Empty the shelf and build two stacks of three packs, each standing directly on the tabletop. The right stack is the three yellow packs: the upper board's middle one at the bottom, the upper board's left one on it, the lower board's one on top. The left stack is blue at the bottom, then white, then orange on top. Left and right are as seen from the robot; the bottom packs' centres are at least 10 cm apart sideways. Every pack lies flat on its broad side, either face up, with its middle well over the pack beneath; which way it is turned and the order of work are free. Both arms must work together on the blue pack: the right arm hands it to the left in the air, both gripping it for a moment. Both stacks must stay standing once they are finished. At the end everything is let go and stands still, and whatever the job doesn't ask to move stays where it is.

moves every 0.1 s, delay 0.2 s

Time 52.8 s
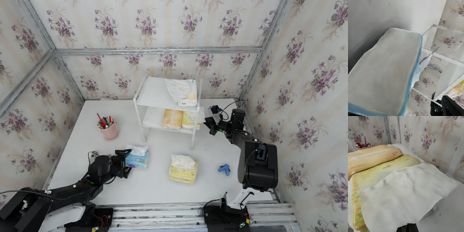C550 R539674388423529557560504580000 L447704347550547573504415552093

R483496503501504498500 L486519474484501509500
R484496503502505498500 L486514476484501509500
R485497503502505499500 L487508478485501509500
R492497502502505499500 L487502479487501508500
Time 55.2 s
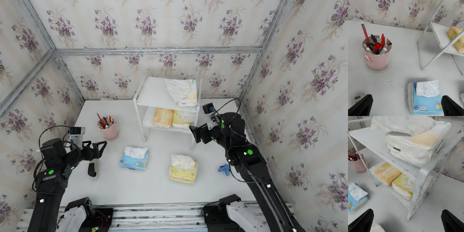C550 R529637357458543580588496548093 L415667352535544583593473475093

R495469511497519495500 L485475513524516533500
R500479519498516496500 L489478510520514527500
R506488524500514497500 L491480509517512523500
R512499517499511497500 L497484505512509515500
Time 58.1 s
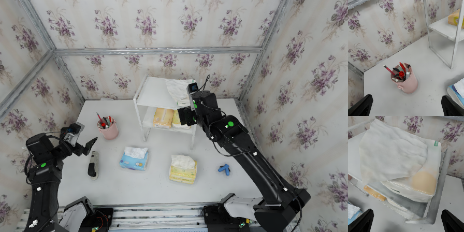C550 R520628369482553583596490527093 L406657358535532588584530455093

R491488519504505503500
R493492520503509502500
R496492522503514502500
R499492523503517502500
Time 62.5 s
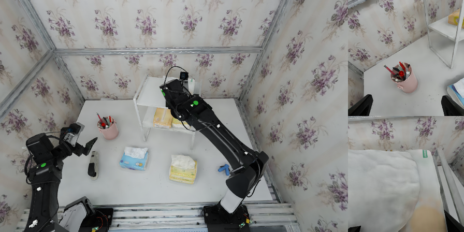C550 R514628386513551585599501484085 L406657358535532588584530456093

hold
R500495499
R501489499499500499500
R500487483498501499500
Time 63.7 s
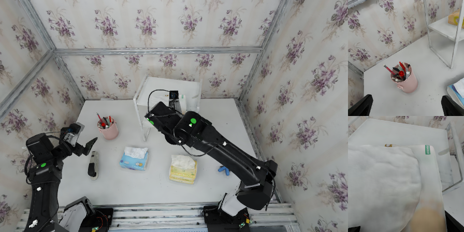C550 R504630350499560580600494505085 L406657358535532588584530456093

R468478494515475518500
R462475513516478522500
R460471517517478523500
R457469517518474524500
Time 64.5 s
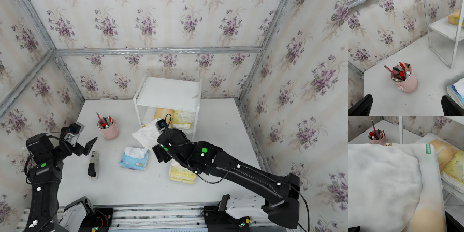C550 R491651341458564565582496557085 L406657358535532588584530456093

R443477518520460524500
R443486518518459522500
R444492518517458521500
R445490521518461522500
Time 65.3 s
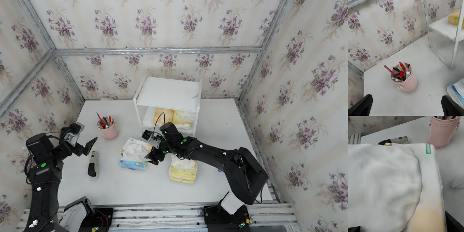C550 R469685345421561509523515596085 L406657358535532588584530456093

R474507522521491519500
R482497520520497517500
R485491521519500515500
R488490521516502512500
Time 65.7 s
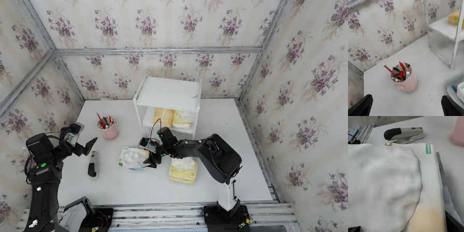C550 R463702345415552494502515599085 L406657358535532588584530456093

R490494520514504509500
R492493520512505507500
R494492519510506505500
R495491518509506503500
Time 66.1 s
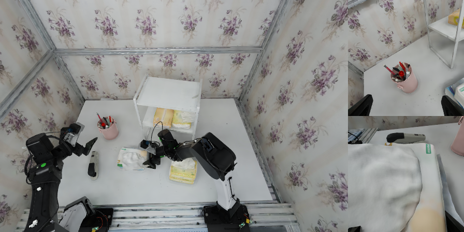C550 R461703346412546494498509600085 L406657358535532588584530456093

R496491518509506503500
R496491518509506503500
R496491518508506503500
R496491517508506502500
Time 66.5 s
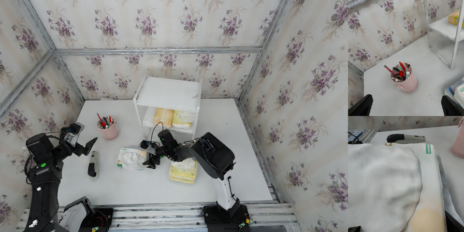C550 R461704346411545494498508600085 L406657358535532588584530456093

R497491516507506502500
R497492513506505502500
R497492510505503502500
R498492506503501502500
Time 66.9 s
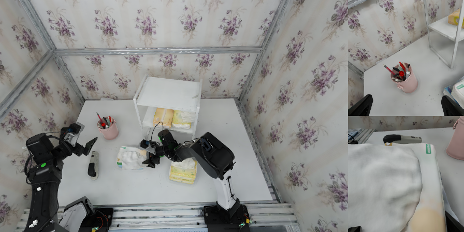C550 R460704348411545498501505600085 L406657358535532588584530456093

R498493503502500502500
R498493501
R498493501
R498493500
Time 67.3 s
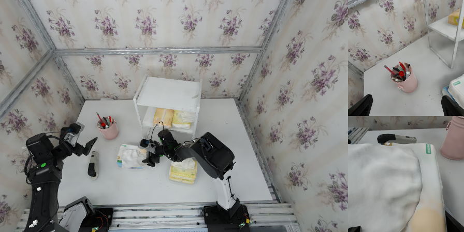C550 R460704350411545503504502600085 L406657358535532588584530456093

R498493500
R498494500
R498494499
R498494499
R498495499
R498495499
R498495499
R498496500
R499496500
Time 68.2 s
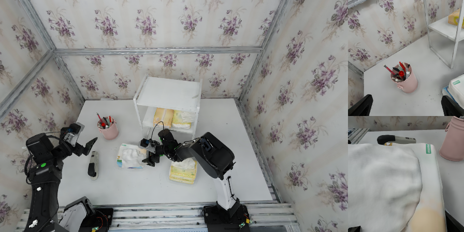C550 R460703350411545503504502600085 L406657358535532588584530456093

R499497500
R500498500
hold
hold
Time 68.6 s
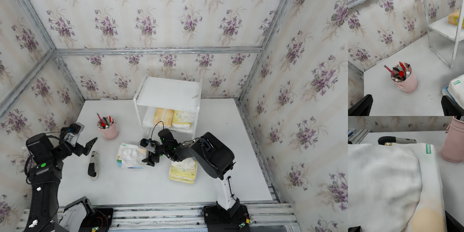C550 R460703350410544502503501600085 L406657358535532588584530456093

hold
hold
R500499500500500500514
R500498500500500500509
R500499500500500500506
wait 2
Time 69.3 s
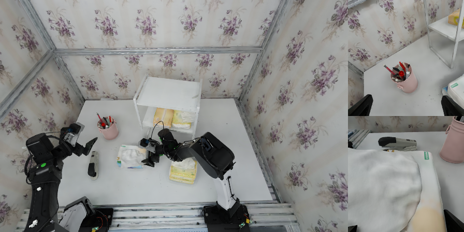C550 R460702350410544502503501600093 L406657358535532588584530456093

hold
R510497500
R520494499
R530487498501501499500
R535487495501502498500
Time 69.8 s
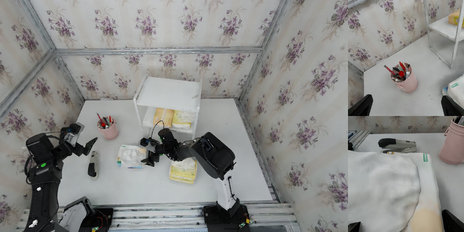C550 R460700351410542503503500600093 L406657358535532588584530456093

R532475495509508497500
R529463497517514496500
R526464498527519493495
R524472503534523490495
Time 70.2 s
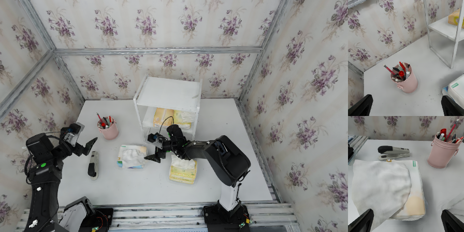C550 R470689352409539511509492599093 L406657358535532588584530456093

R522490502535524485490
R523499505536526481490
R525500508537527478490
R526496509538528476491
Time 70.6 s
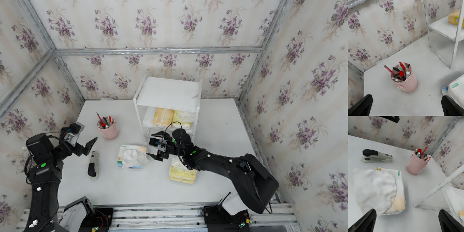C550 R475675350415534539524459588083 L406657358535532588584530456093

R527495509536528474494
R529496510534529472500
R530498512531530470500
R531500513528531469500
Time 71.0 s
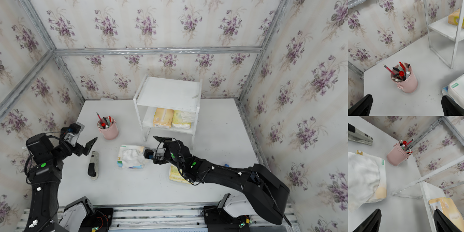C550 R479671349434528569527423558072 L406657358535532588584530456093

R529503518524532469500
R526506521521533469500
R522511532517533473500
R520513538515532478500
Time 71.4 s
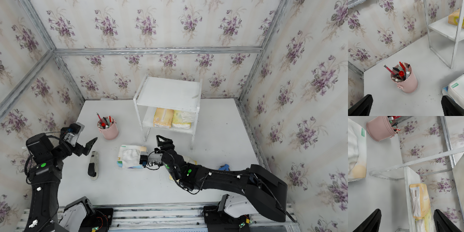C550 R485672352461524589514406531072 L406657358535532588584530456093

R518513537512528485500
R517512533509524489500
R515505522507517494500
R511500512505511497500
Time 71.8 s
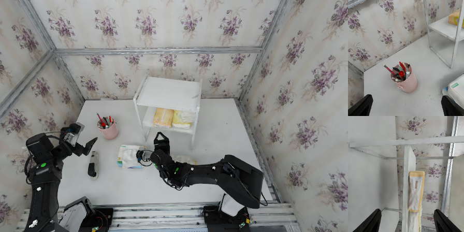C550 R488677363488518598500402519072 L406657358535532588584530456093

R507500504503507498500
R505503502502505498500
R504504502501504498500
R504505502501504498500
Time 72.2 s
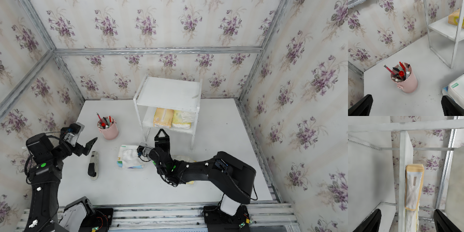C550 R489676365494515599501401515072 L406657358535532588584530456093

R503506501500503498500
R502505501
R501502500
hold
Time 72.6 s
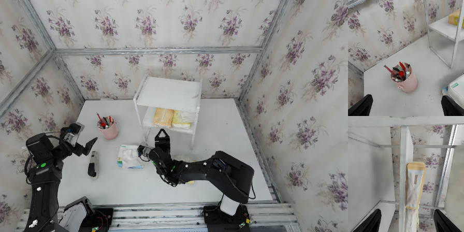C550 R490677366497514599500401514072 L406657358535532588584530456093

hold
hold
hold
R498501515
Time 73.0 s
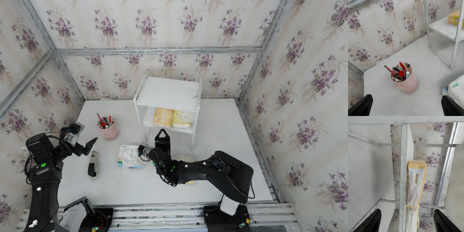C550 R491677366498514599500401514072 L406657358535532588584530456093

R497501530
R498502546
R498502552
R495507543500496500500
R492512532500495500500
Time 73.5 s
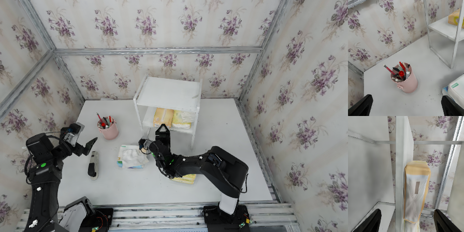C550 R492678379502514599500401514072 L406657358535532588584530456093

R491520515500494500500
R492523505500495500500
R494518500499496500500
R496516498498496498500
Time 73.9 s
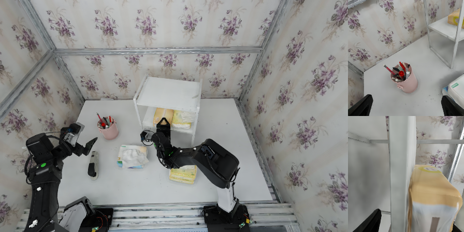C550 R491681387501513599502401512072 L406657358535532588584530456093

R496516488497496497500
R495516479496496496500
R495516472496497496500
R494516466496497496500
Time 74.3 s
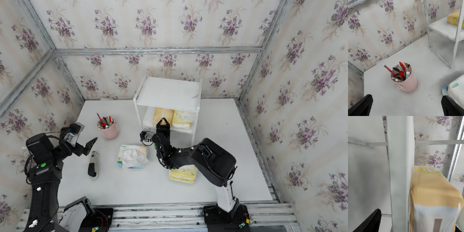C550 R491681386500511599504401511072 L406657358535532588584530456093

R495516464496497495500
R498516466495498495500
R501509476498499496495
R502502484502499498495
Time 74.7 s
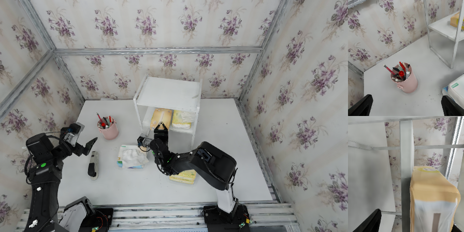C550 R488681379499510599504401510072 L406657358535532588584530456093

R504496490504499497490
R503490491506499497490
R503488493507500496490
R502487494507500496490
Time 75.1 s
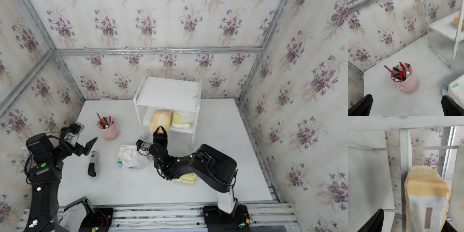C550 R487680375498507600504400507062 L406657358535532588584530456093

R502492495505499497490
R502498496503499497490
R502503496501499498490
R501505496500499498490
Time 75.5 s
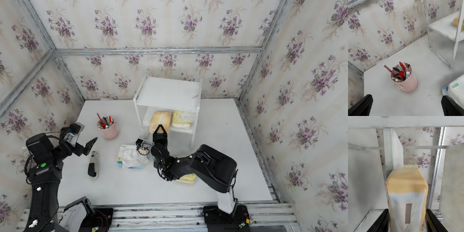C550 R487675375499500600502400500047 L406657358535532588584530456093

R501507496499499498490
R501507496499499498490
R500505497499499498490
R499504497499499499490
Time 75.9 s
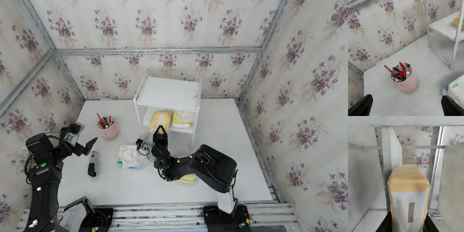C550 R488675375499500600501400500033 L406657358535532588584530456093

R499503498499499499490
R499502499500499499490
R500501500500499499495
R500501500500499499495
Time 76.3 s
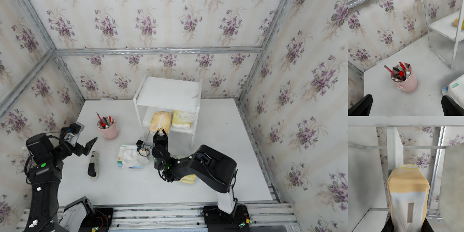C550 R488676374499500600501400500025 L406657358535532588584530456093

R499501500499500500495
R500501500499500500505
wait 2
R500495500
R500488500
R500486487
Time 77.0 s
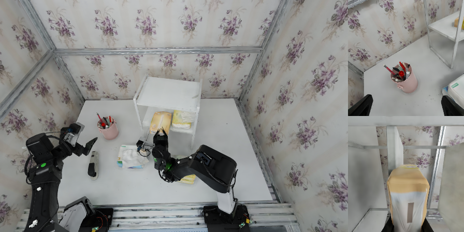C550 R488676374499500600501400500025 L406657358535532588584530456093

R501484473
R502485452501496501500
R506485438502494502500
R506486431502485504500
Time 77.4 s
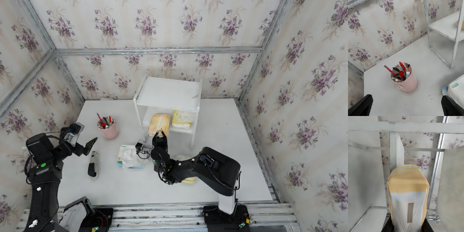C550 R487675368496502600497400502025 L406657358535532588584530456093

R504486430501478505500
R487492453500485507500
R468497476499495510500
R453506493498503510500
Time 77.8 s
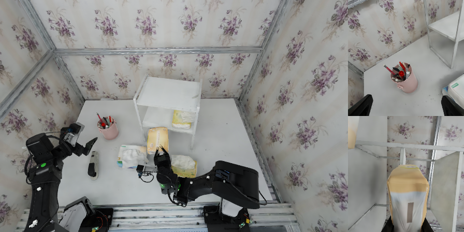C550 R487674343475503597496400502025 L406657358535532588584530456093

R450509498497506511500
R453508499497508511500
R455509499497510510500
R456509499497510510500
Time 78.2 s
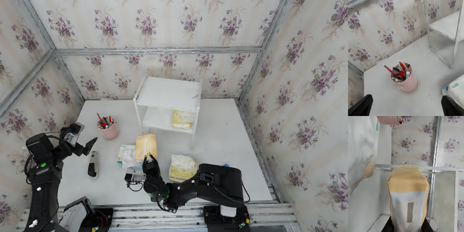C550 R470680340474505596499400505025 L406657358535532588584530456093

R458510499497510509500
R472512500498509508500
R484515501499508506500
R496517502499506504500
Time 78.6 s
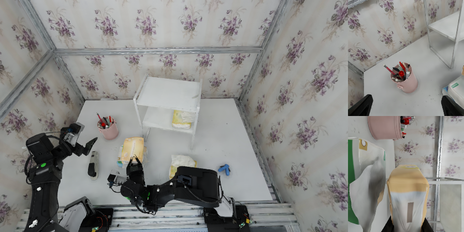C550 R455684339479506598505400508025 L406657358535532588584530456093

R500515503500505504500
R500510502500504505500
R499508502501503506500
R499502502501503507500
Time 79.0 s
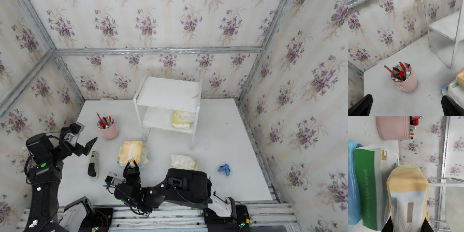C550 R453692339483508598505401509025 L406657358535532588584530456093

R499499502501502506500
R499497501501502504500
R499497501501502504500
R499497501501502504500
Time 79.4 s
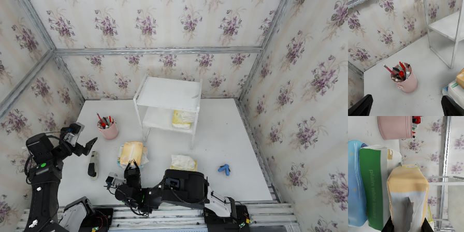C550 R453694339483508598507401509025 L406657358535532588584530456093

R499497501501502504500
R499497501501502503500
R499496501
R499496501
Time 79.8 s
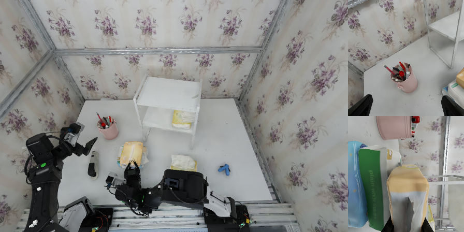C550 R453694339484507598509401508025 L406657358535532588584530456093

R499497501
R499497500
hold
hold
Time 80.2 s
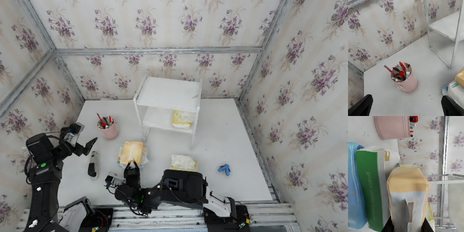C550 R453693340485506599511401508025 L406657358535532588584530456093

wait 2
R500503500
R500507500
R500507500500500500540
R500505500500499500540
R500502500500499500539
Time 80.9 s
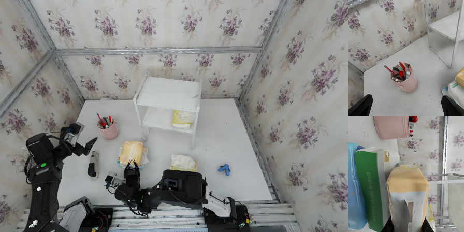C550 R453694340485506599511401507041 L406657358535532588584530456093

R500501500499499500516
R500503500499499499508
R501503500
R500503500
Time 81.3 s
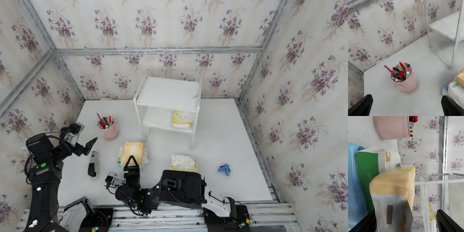C550 R453694340485505599512401507079 L406657358535532588584530456093

R500502500
R503502488499499499514
R505501477500500499514
R507498466500500499508
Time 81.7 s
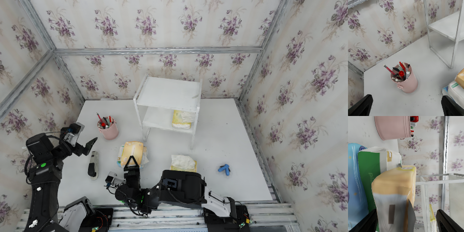C550 R453695340485506599511401508082 L406657358535532588584530456093

R510492461
R511466473500496501500
R510441486500493502500
R520433501499491504500
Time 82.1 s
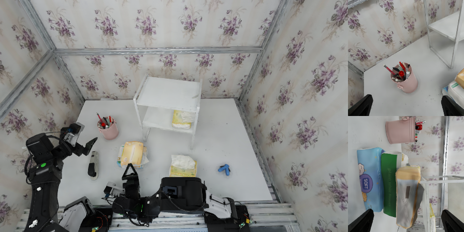C550 R452696328481507598508401509093 L406657358535532588584530456093

R527437509498491505500
R542460517496492504500
R550477522494494503500
R554488523492495503500
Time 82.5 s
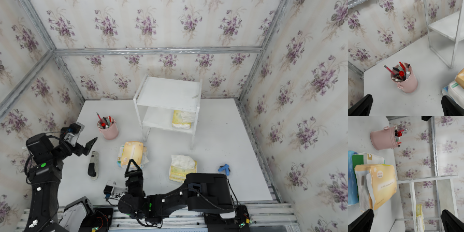C550 R459676326472507596516402512093 L406657358535532588584530456093

R554491522491495505500
R553493520490495506500 L514502499502502504495
R553497519490495505500 L528504497504504509495
R551500518489494504500 L538505495506506512490
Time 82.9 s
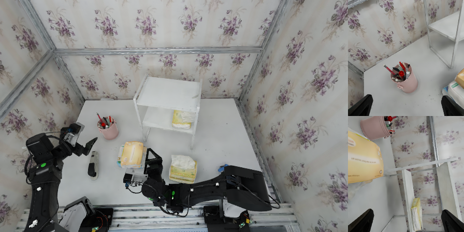C550 R477669334469512594520404519093 L407657358535532588584530456092

R551503517488494504500 L536505495507504513490
R550502516488495505500 L531505498507502513490
R550502515488496507500 L529506499507502514490
R547502513488498508500 L527506500508501514492
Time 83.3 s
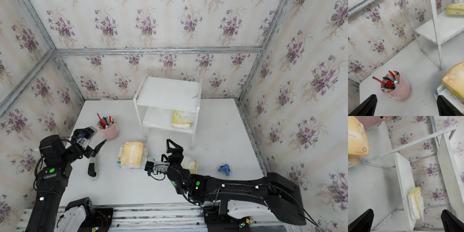C550 R496664342466517593529408527093 L421658355542531586576541449080

R544504512488499509500 L526505500508500513500
R540505511488501510500 L525504500509500513500
R539505511489502511500 L525502501510500513500
R538505510490504512500 L525501502511500513500
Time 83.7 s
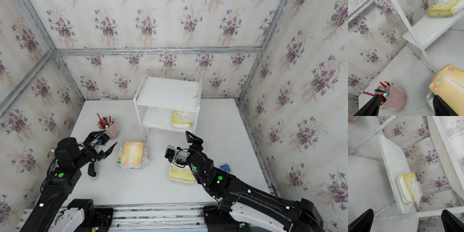C550 R515660348469520593541415532093 L434660353546531583565552445071

R538502509490505514500 L527500502511500513500
R537501509491507516500 L529498502512501512500
R538500509491509517500 L531499503513501512500
R538498510492510518500 L535498503515501512500
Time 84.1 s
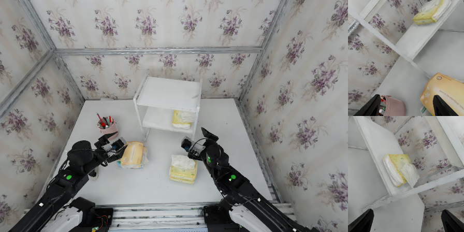C550 R531660353476525594555424534093 L447660350550529581553564444071

R539494510494511519500 L540495503517502512500
R540491510495513519500 L548491502519503513500
R540491511496513518500 L554489501521505513500
R533492510497511516500 L560487500523506515500
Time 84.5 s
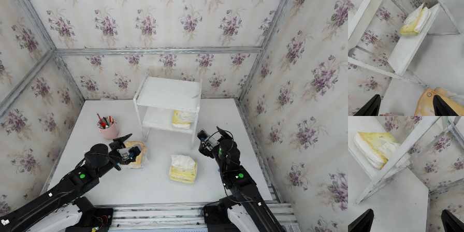C550 R546662357489531594572437529093 L463663348555528579538575446071

R526494509498509514500 L564483500525507514500
R512493505500503510500 L563479504526505512500
R503491503502500506500 L561483507525502511500
R498489501503499503500 L552488515523497510500
